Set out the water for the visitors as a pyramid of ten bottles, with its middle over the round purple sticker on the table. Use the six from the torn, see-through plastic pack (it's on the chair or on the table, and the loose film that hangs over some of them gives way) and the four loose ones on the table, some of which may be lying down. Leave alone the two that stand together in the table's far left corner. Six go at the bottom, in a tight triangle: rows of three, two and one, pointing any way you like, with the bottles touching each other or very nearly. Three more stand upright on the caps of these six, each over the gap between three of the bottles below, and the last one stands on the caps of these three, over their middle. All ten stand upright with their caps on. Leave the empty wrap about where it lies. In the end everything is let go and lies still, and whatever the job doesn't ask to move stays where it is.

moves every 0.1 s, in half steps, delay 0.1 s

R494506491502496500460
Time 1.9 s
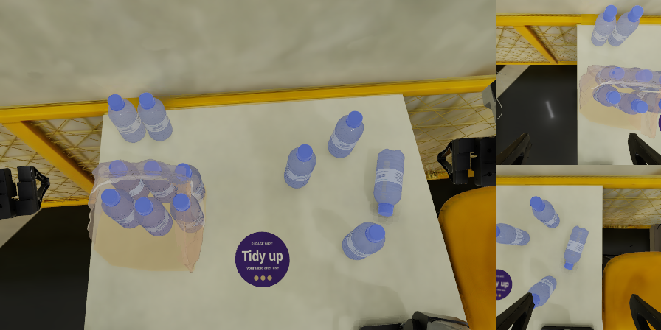C567 R591626311496587549599499511093 L412630296498586551600499504093

R488512484504490501460
R479518470511482502478
R471514463519474502500
R461516455525466503500
R454518453528460504500
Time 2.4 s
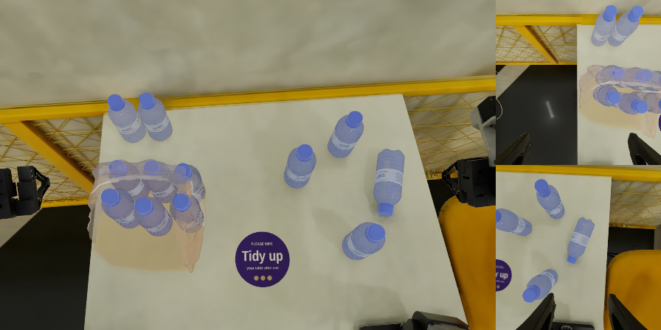C567 R588632304492587549598499518053 L412630296498586551600499504093

R451522454528458506500
R451524456528456506500
R450528458526454508500
R448530459525454509500
R444532459523454511500
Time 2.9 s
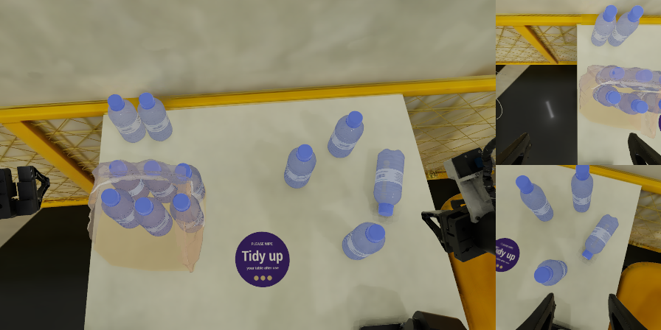C567 R580640291477580555592499540053 L412630296498586551600499504093

R442534460525454513500
R457516475521466510500
R458520487518470508500
R460520495516472509500
R459528493514476509500
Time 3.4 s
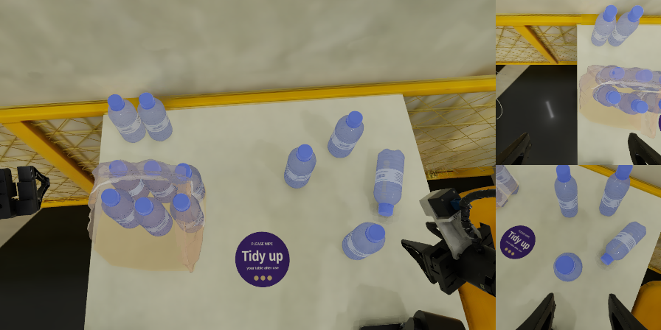C567 R573647284462574556582499557053 L412630296498586551600499504093

R469512497514482507500
R473506508513486505500
R478504513512490506500
R479510515509494504500
R483508514509496504500
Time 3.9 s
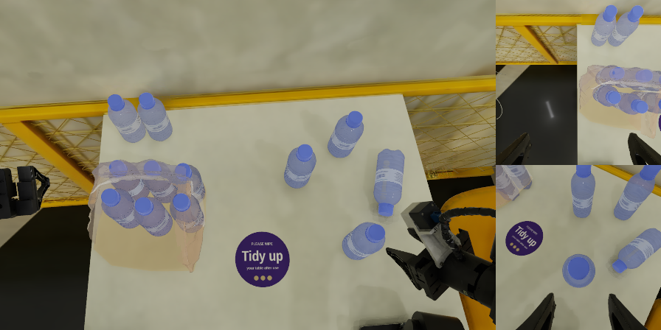C567 R568653283455571554576498565053 L412630296498586551600499504093

R487504515509498504500
R491504516507502503500
R491506516507502503500
R491506514507500503500
R495502513507502503500
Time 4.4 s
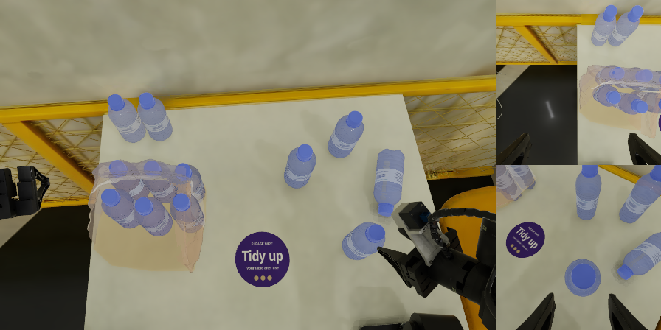C567 R565656284453570554575499567053 L412630296498586551600499504093

R496496511506502501500
R496492509506500501500
R497492507506500501500
R499492506506500501500
R499492506506500501500
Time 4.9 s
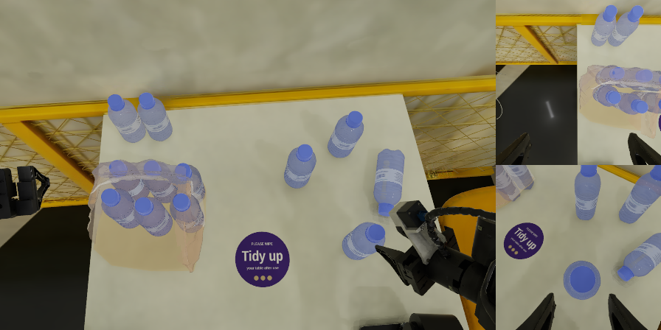C567 R565657285454570554575498566053 L412630296498586551600499504093

R499494504
R499496504
hold
hold
hold
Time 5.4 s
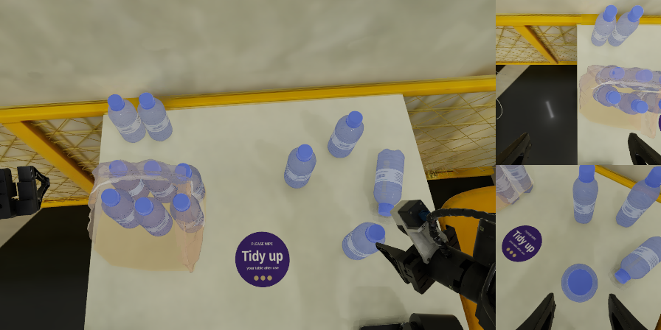C567 R565656286454568556575496566053 L412630296498586551600499504093

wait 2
R494508501
R491514506
R489524513
R490524519
R494518520
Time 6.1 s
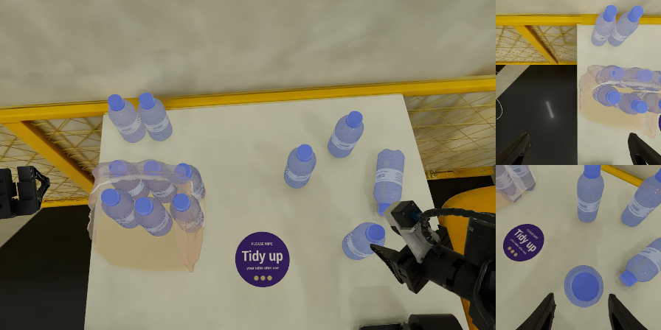C567 R563659286452569554574498568053 L412630296498586551600499504093

R496514519502506502500
R499510521502506502500
R496512517
R496512517
R495512515
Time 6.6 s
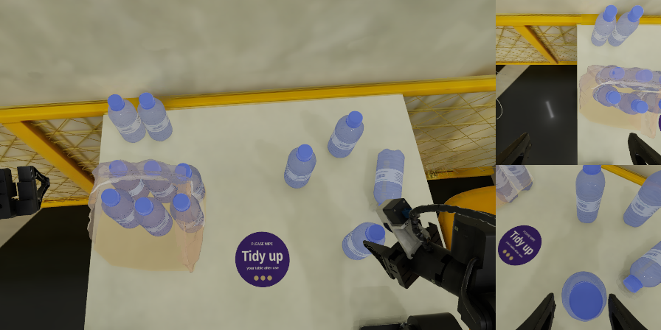C567 R562663288452568555574498567053 L412630296498586551600499504093

R495514515
R497510515
R501506512
R502500510
R502500508
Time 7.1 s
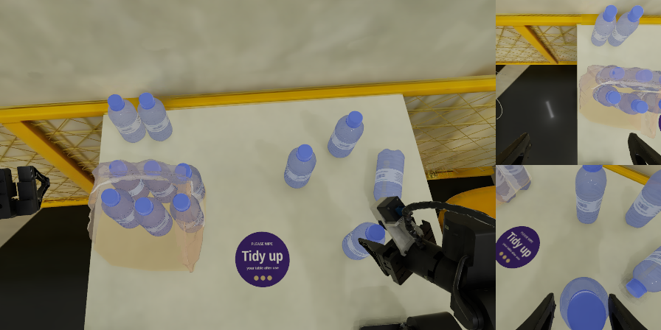C567 R560665290452568555575499567053 L412630296498586551600499504093

R503500505
R503502503
hold
hold
hold
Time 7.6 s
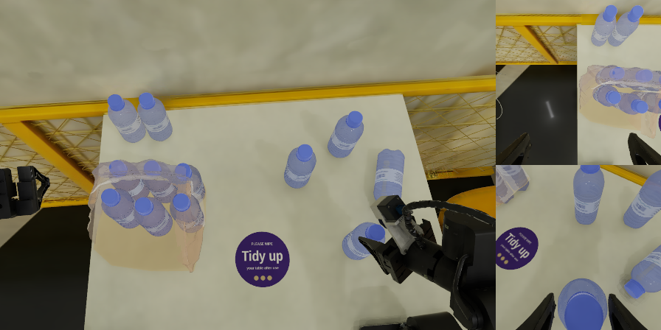C567 R561665290453568556575498566053 L412630296498586551600499504093

hold
hold
R500500500500500500460
R500500500500500500460
R500500500500500500466
R500500500500500500471
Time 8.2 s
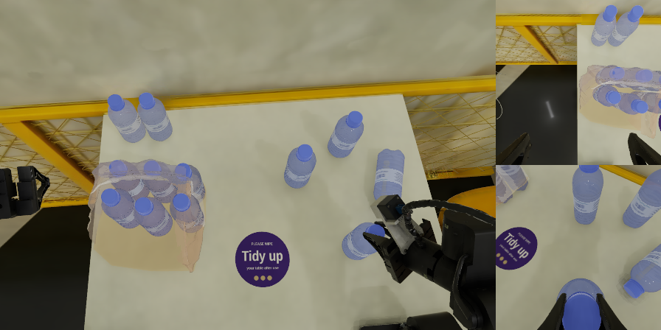C567 R561665290453568556575498566030 L412630296498586551600499504093

R500500500500500500471
R500500500500500500471
R497484507507498503490
R493470516513498503490
R491446514513498505490
R489420513515496505490
R477398509515492505490
R462382504515488505490
R441396495513480505490
